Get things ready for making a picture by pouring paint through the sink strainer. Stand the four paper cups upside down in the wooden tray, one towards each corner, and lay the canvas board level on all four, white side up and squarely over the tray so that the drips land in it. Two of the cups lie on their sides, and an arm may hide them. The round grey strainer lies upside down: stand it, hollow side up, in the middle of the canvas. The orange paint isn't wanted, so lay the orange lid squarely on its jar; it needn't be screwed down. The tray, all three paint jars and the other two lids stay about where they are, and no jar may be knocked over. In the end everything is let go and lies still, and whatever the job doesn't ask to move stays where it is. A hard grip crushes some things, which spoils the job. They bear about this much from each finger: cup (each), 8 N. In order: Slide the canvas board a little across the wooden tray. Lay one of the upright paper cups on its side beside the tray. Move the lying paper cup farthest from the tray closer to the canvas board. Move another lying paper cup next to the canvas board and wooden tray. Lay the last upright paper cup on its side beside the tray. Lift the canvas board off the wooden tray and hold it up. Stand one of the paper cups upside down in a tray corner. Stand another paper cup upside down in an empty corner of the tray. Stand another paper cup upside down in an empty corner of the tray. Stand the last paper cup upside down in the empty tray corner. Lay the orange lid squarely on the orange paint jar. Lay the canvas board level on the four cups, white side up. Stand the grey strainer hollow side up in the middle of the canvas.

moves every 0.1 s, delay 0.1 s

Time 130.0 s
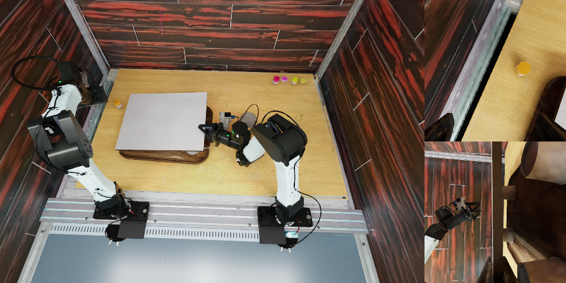C560 R490691381413507548509600503009 L377681405479583552593501537087

R506529496499501498492 L499508504
R507531496496502496492 L499508504
R507530497495502494492 L499506504
R507526497495502493492 L499502503
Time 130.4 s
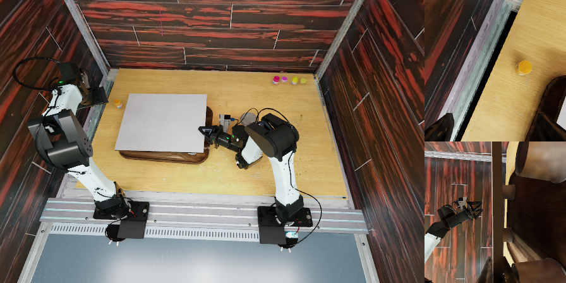C560 R490694380412504548506600503009 L377683405480584551593501537087

R507526497495502492492 L499498503
R507526497495502492492 L499496503
R507526497495502492492 L499496503
R507526497495502492492 L500497503
R507526497495502492492 L500497503
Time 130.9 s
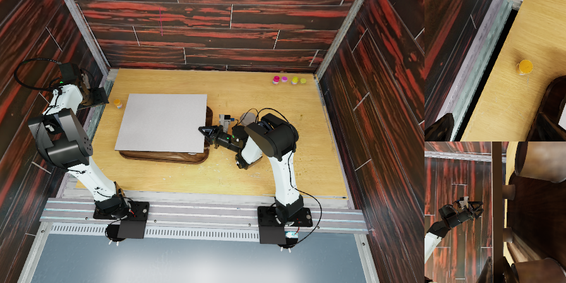C560 R490694380412504548506600503009 L377683405480584550593500537087

R507526497495502492492 L500497502
R507525497495502492492 L500498501
R506525497495501492492
R505524498495501493492
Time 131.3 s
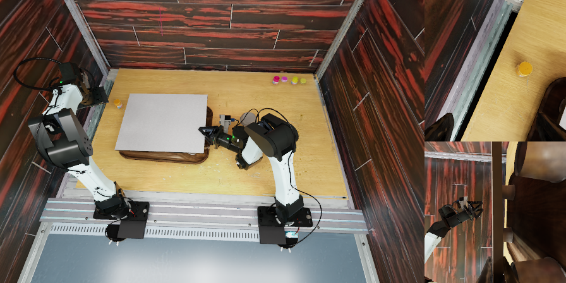C560 R490695380413504548506600503009 L377683405479584551593500537087

R504524498495501493492
R503523498495501493492
R503522498495500493492
R503521499495500493492
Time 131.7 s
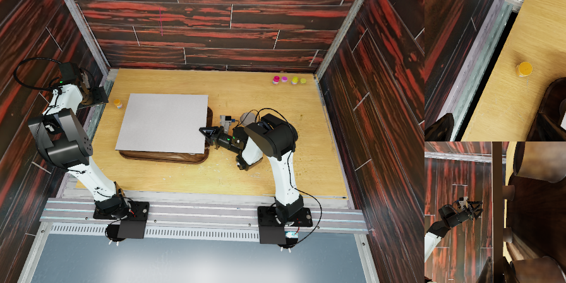C560 R491695380413503549506600504009 L377683405479583551593500537087

R502521498495500493492
R501520498495500494492
R501518498495500494492
R501516499495500495491
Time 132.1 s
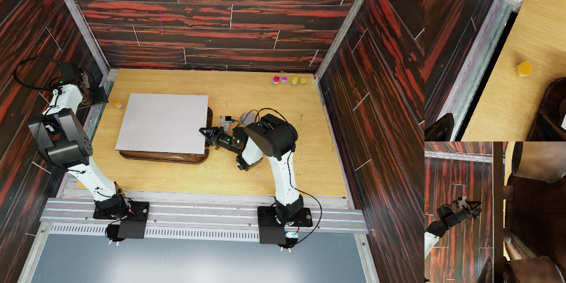C560 R491696380413505549508600504010 L377683405479583551593500537087

R501513499496500496491
R501511499497500496491
R501510498497500497491
R501509498497500497491
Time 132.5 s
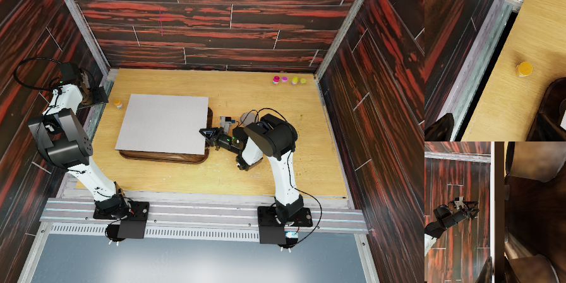C560 R491697379413507549509600502010 L377683405479583551593500537087

R501507499498500498491
R501506499
R501505499
R500504499
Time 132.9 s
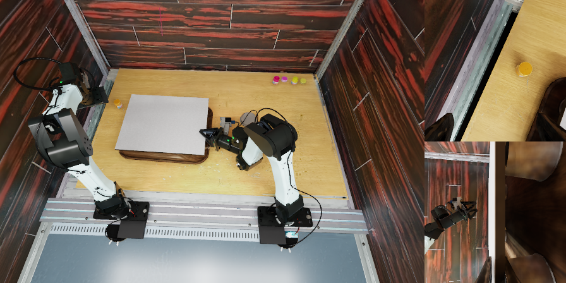C560 R491698379413508549510600501011 L377683405479583551593500537087

R500504499
R500503499
R501502500
R501502500
hold
R500502499
R500501499500500500540
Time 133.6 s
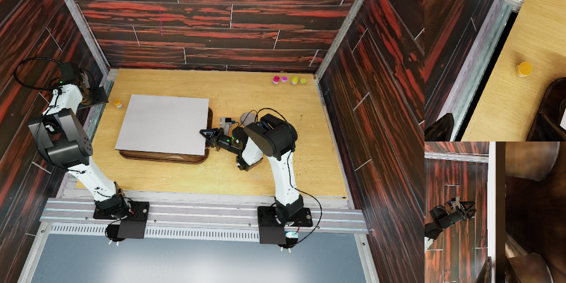C560 R491699379413509549511599500011 L377683405479583551593500537087

R500501500500500500540
R499492501499500504529
R495478502499499509500
R495478502498499510500
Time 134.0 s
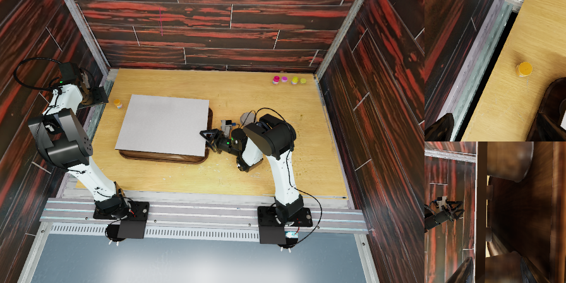C560 R493705379415517550520598501051 L377683405479583551593500537087

R495479501498499510500
R495479501498499509500
R498479500498499509500
R501478500499499509500
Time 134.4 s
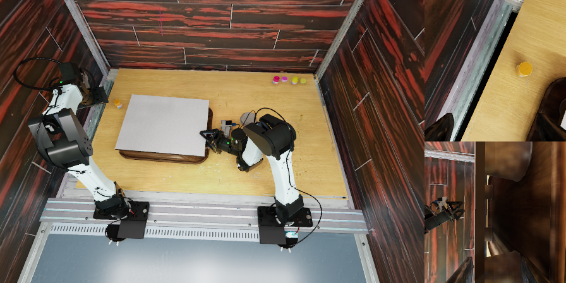C560 R493705379415517549519598499051 L377683405479583551593500537087

R508477498501499508500
R515475495503499507500
R522474494504500506500
R524474495504500506500
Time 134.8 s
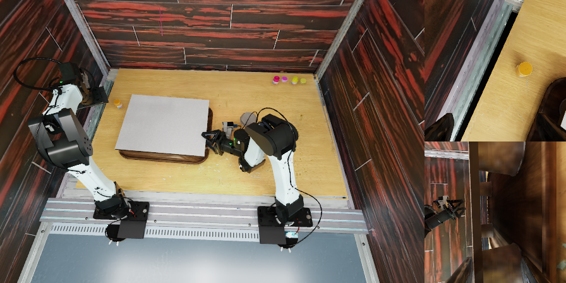C560 R496705376414518547518598495051 L377683405479583551593500537087

R521477497503501499500
R517480498501503491500
R526484491499502474539
R539491486497501459539
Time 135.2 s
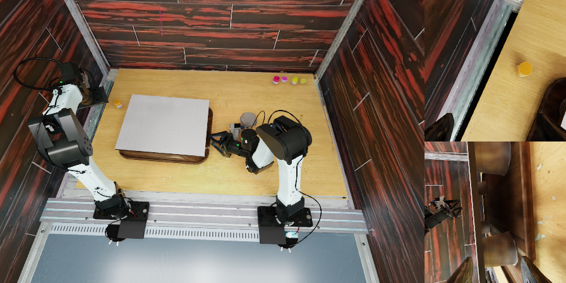C560 R503703373415526546525597492061 L377683405479583551593500537087

R559508493495501445521
R574529502492501436500
R583539515488496431500
R589536519487490431500
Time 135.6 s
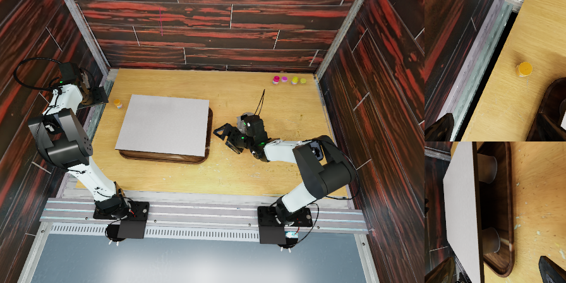C560 R515699373434560545563577490090 L377683405479583551593500537087

R583521529487480437500
R577514532485474443500
R569513519478470452500
R565511503472470459500
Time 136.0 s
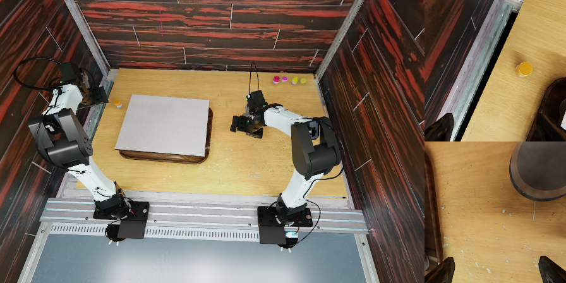C560 R537705386474593525596528496090 L377683405479583551593500537087

R540485535497478474500
R516456577524484489500
R503453573530490498500
R499464557525495500500
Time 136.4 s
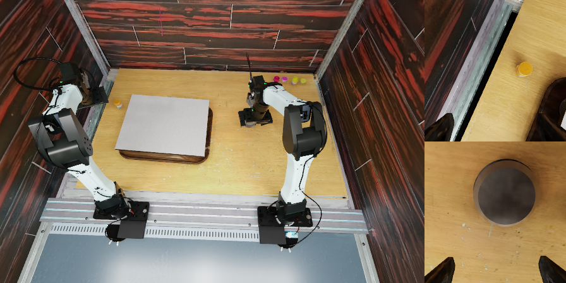C560 R547705394492599511599506515090 L377683405479583551593500537087

R501482530514499499500
R502488519509501499500
R502488519509502499500
R502488519509503500500
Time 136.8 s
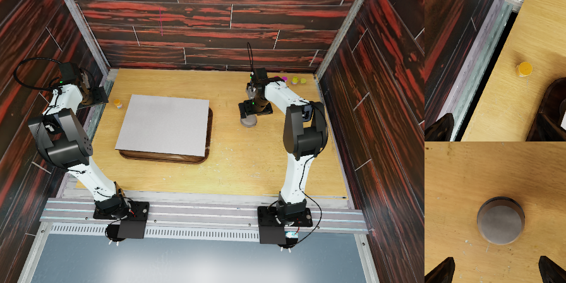C560 R547699403490597524597504522090 L377683405479583551593500537087

R501489518508503500500
R501490514507503500500
R501492509504502501500
R500496504
